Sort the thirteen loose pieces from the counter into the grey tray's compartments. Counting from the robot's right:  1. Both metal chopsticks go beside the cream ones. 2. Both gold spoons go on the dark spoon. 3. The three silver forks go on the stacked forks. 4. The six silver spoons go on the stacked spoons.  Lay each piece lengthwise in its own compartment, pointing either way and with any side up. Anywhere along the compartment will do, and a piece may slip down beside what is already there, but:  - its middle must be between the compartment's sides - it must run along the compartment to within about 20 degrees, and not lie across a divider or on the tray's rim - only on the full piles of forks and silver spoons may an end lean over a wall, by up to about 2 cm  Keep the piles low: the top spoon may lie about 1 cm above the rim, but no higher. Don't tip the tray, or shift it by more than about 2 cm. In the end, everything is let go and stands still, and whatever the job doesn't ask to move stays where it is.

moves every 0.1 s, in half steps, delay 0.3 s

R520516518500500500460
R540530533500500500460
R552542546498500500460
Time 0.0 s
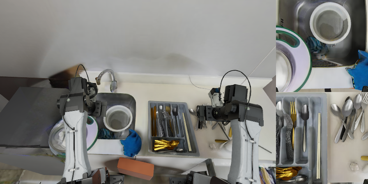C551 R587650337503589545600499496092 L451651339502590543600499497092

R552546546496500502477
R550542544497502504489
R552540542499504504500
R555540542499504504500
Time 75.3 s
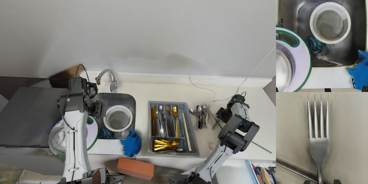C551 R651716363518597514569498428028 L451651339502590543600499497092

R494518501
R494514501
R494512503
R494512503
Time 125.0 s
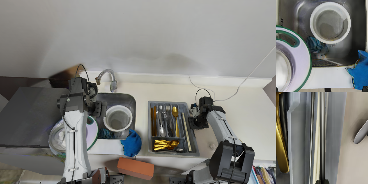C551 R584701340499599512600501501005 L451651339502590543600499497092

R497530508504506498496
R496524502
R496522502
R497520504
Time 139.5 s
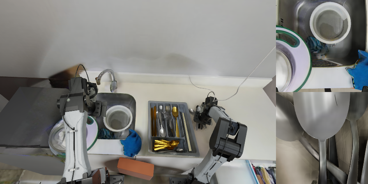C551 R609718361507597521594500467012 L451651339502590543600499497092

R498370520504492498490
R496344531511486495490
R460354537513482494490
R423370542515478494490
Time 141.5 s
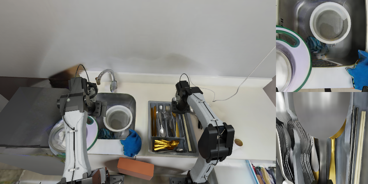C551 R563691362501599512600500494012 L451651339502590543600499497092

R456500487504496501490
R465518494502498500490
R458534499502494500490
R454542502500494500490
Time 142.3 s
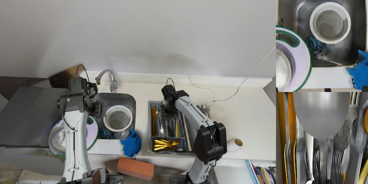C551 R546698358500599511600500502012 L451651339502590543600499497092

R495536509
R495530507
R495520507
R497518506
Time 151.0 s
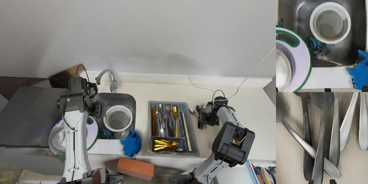C551 R616711355508598519597497474019 L451651339502590543600499497092

R488504503505508507505
R476512505507514511505
R480524500505516509500
R486524502503512506500
R492522503502508504500
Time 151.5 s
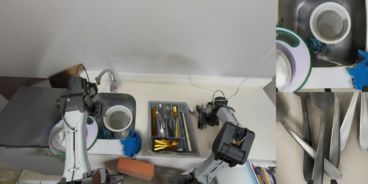C551 R615712355508598519596498472023 L451651339502590543600499497092

R496522502
R496516500
R498514500
R500512502
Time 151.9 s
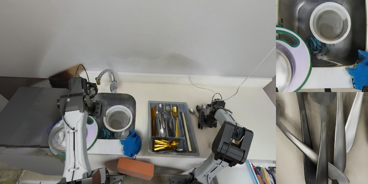C551 R615716355508598520595499468023 L451651339502590543600499497092

R500516500
R500516500
R502512500
R502510500
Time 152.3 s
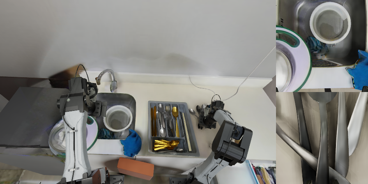C551 R615719355508598520595499468023 L451651339502590543600499497092

R502506500
R502508498
R502506498
R501506496
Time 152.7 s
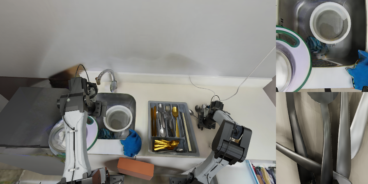C551 R615720355508598520595499468023 L451651339502590543600499497092

R501506496
R500506496
R500506496
R500506496
R500506496
R501506496
R500506496
R498506498
R498506498
R498506498
R498506498
R498506498
R498506498
R498506498
R498506498
R498506498
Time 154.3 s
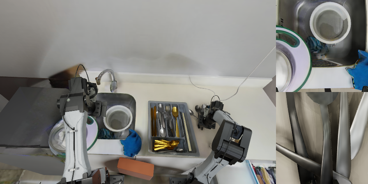C551 R615720355508598520595499468023 L451651339502590543600499497092

R498506498
R498506496
R498506498
R499498494
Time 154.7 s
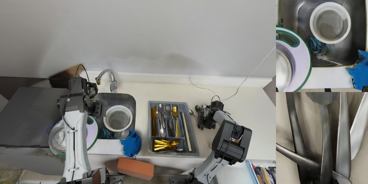C551 R615720355507598521595500467023 L451651339502590543600499497092

R501490492
R501488494
R503486492
R503484496
R503484496
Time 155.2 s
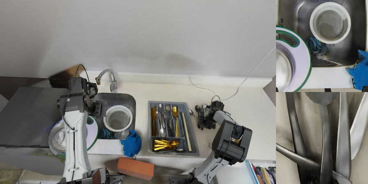C551 R615720355507598521594501467023 L451651339502590543600499497092

R504484498
R504484500
R504484500
R504484500
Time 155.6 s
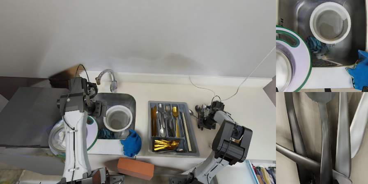C551 R615720355506598521594501467023 L451651339502590543600499497092

R504484500
R504484500
R504484500
R504484500
R504484501
R504484501
R506484503
R507484505
R507484505
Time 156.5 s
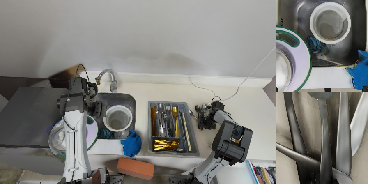C551 R614720354506598519594501467023 L451651339502590543600499497092

R507474505
R509464505
R511464507503500494500
R514462518509498493500
R515468524511498491500
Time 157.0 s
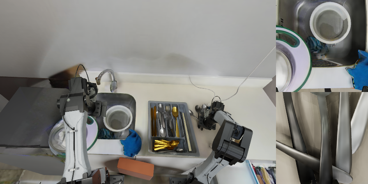C551 R614721352504599516594502467023 L451651339502590543600499497092

R515474524511498491500
R515480524511498491500
R513486523511498491500
R510494517507498493500
R507496511505498493500
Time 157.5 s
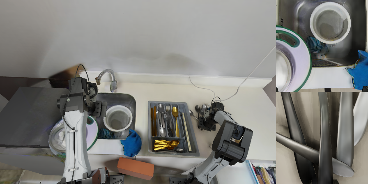C551 R614721352504599516594502466023 L451651339502590543600499497092

R505500507503498496500
R505504505
R504504503
R502504502
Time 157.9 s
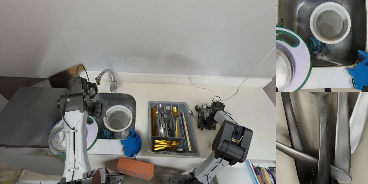C551 R615720354505598519594501466023 L451651339502590543600499497092

hold
hold
hold
hold
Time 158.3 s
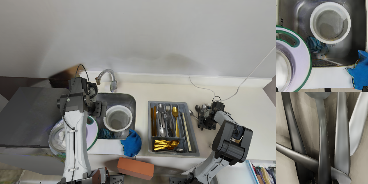C551 R615720354506598520594501466023 L451651339502590543600499497092

hold
hold
R502504500500500496477
R502502500500500496477
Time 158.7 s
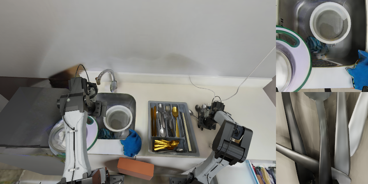C551 R615720354506598520594501466023 L451651339502590543600499497092

R503502496498500496487
R503502496498500496487
R503502496498500496487
R503502496
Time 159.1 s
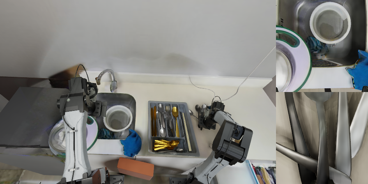C551 R615720355505598521594502467014 L451651339502590543600499497092

R503502496
R503502496
R503502496
R501502496
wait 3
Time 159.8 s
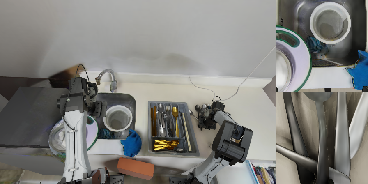C551 R615720355506598521594501466014 L451651339502590543600499497092

R505490505504500498490
R508476513507500495490
R508460517511500493490
R508444519515498492490
R512428533510498497490
R518410548504498501490
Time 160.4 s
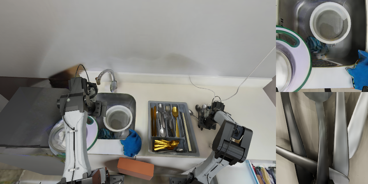C551 R616720354507598520594500466014 L451651339502590543600499497092

R521378576508492499490
R520362594514488496490
R484384581514486496490
R452410572514484496490
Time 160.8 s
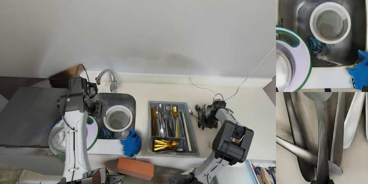C551 R616714355506599515594499466014 L451651339502590543600499497092

R434432556510484499490
R426450539510488501490
R425458529510492501490
R417462516510494501490
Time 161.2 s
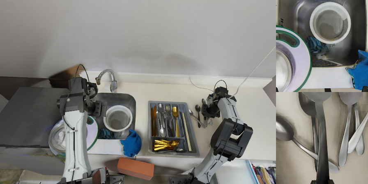C551 R611699364506599516597498475014 L451651339502590543600499497092

R437462510510498503490
R436460502510498503490
R430456503510498503490
R413456501510494503490
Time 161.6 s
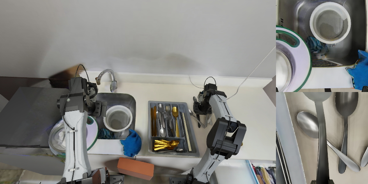C551 R599699366505599515598498481014 L451651339502590543600499497092

R405458498510494503490
R408460491510494503490
R412462491510496503490
R414462486511496505490
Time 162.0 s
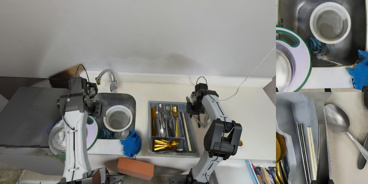C551 R589699366504599514599498485014 L451651339502590543600499497092

R413462482509496505490
R415462482509496505490
R414462476509496505490
R416464472509496505490
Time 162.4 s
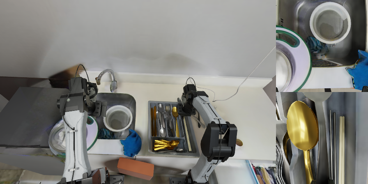C551 R572699362503599513600498492014 L451651339502590543600499497092

R417464468509496505490
R420472470509498507490
R421482467509498507490
R426490471509500507490
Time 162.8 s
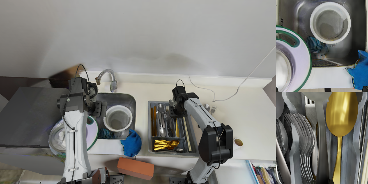C551 R559698357503599513600497498014 L451651339502590543600499497092

R449502492509502507490
R471508510509504507490
R488512518509506505490
R490506513506504503490
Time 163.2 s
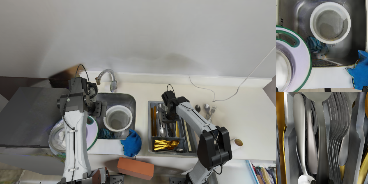C551 R547702351502599512600498502014 L451651339502590543600499497092

R491510511502502504490
R489510511
R487510512500500504490
R489508509
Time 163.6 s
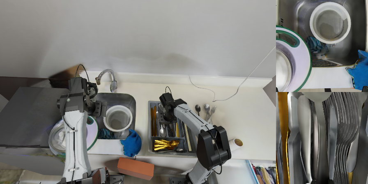C551 R547705352502599514600498500014 L451651339502590543600499497092

R487506512
R488506514505500505490
R489506511
R489508507
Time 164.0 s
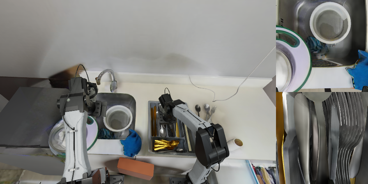C551 R547708352503599513600497500014 L451651339502590543600499497092

R491510505
R490510503
R492510501
R492510501
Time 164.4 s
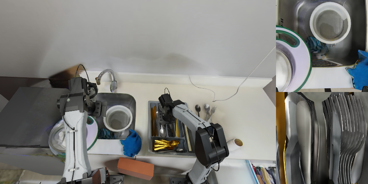C551 R547708354502599515600498500014 L451651339502590543600499497092

R492510499
R492510501
R492510501
R492510499
R492510501
R492510501499502504514
R492510499499502504507
R492510499496500502505
R493510495
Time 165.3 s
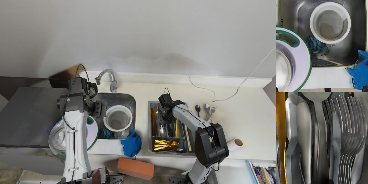C551 R546708354502599516600498500015 L451651339502590543600499497092

R491508495495500505500
R491510495495500505500
R491510495495500505500
R488488503503500506500
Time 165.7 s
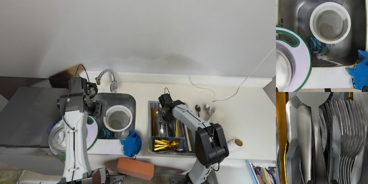C551 R547708355502599517600498500021 L451651339502590543600499497092

R485466512509500509500
R485448512513500510500
R486432514520500512500
R490410513511500509500
R497398512503502506500
R517412542505504505500
R537434568511506509500
R557464570507506505500
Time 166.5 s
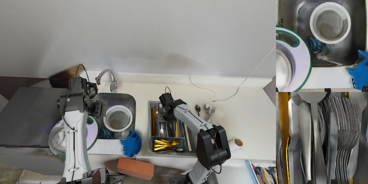C551 R547702352503599514600497500021 L451651339502590543600499497092

R534476548503500506500
R534474546507498507500
R543468551509498507500
R557466557511502507500
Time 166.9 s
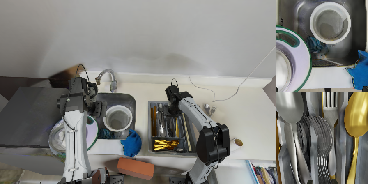C551 R557697361505599514600496493021 L451651339502590543600499497092

R542470547511500507500
R542472543509498507500
R550470546511498509500
R561470551511500509500
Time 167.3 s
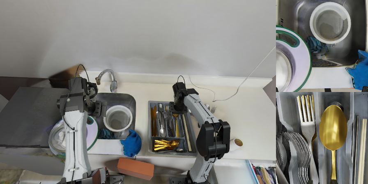C551 R565697365506599515599495491021 L451651339502590543600499497092

R545470541511500507500
R545470539511498507500
R551470538511498507500
R566470542511500507500
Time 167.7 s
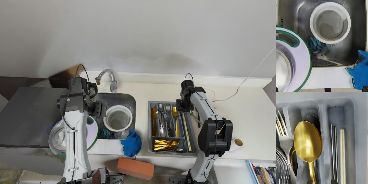C551 R576697370507599515599495487021 L451651339502590543600499497092

R551472534511498507500
R550472532511498507500
R556470531511498507500
R567470534513498506500
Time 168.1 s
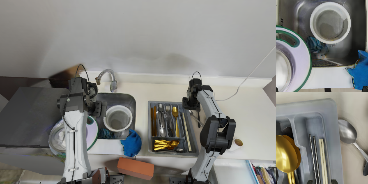C551 R589696373508598516598495483021 L451651339502590543600499497092

R554472528511498507500
R551472524511498507500
R557470525513498506500
R570470526515500506500
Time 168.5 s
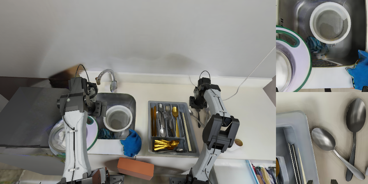C551 R601696375508598516598495481021 L451651339502590543600499497092

R555472521513500506500
R555480519513498504500
R557488521513498504500
R565494524513498504500
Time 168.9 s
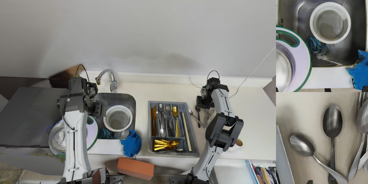C551 R612696376508598517597496477021 L451651339502590543600499497092

R553490524515498504500
R533500524515498504500
R518506528515496504500
R503518524511496507500
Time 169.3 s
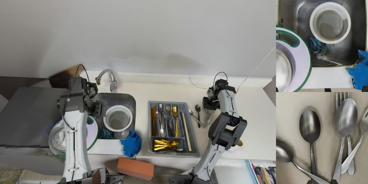C551 R621699375508598516597496476021 L451651339502590543600499497092

R498520514505496507500
R495522511503496510500
R499516512505496507500
R499512512505498507500
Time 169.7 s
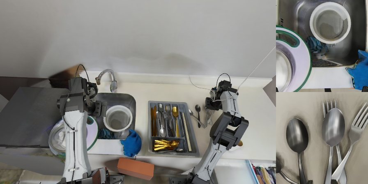C551 R625702377509598519597496475021 L451651339502590543600499497092

R499512510505498507500
R499510512507498507500
R501510512507498507500
R501510510507498507500
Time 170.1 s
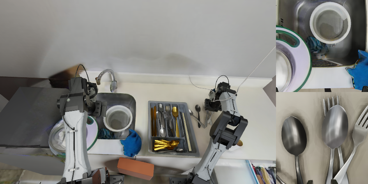C551 R626706377508598517597496476021 L451651339502590543600499497092

R499508510507496507500
R497506510507496507500
R496500513507496507500
R496498513507498507500
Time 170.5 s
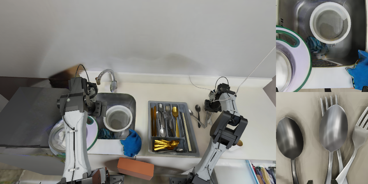C551 R627708377508598518597496475021 L451651339502590543600499497092

R496496513507498507500
R496494513507498507500
R496494513507498507500
R496494513507498507500
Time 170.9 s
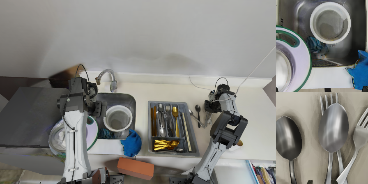C551 R627709377508598517597496476021 L451651339502590543600499497092

R496494515507498507500
R496492513507498507500
R497492512507498505500
R497488512506498503500
R497488512506498503500
R497488512506498503500
R497488512506498503500
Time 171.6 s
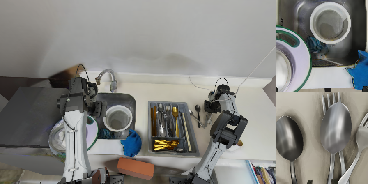C551 R627710377507598517597498476021 L451651339502590543600499497092

R497488512506498503500
R497488512506498503500
R499488512506498501500
R501488512
R503488510
R505488509
R505488509
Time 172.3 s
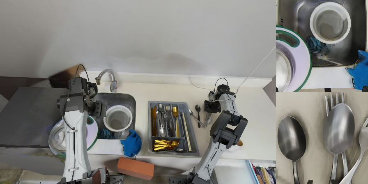C551 R626710377505598518597500476021 L451651339502590543600499497092

R505488509
R505488509
R505488509
R505490507
R502494504
hold
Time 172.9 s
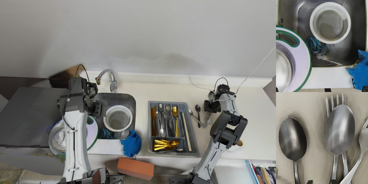C551 R626709378505598519597500476021 L451651339502590543600499497092

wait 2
R521506493500512496494
R537512487497520494494
R536514483495520495500
R523528487496516499500
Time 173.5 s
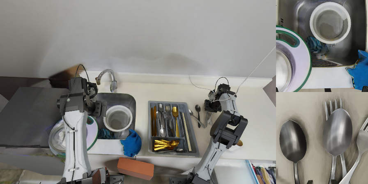C551 R627708379506598521597499476018 L451651339502590543600499497092

R507536493498510500500
R499542492496506502500
R492548483493504505500
R490542483491504505500
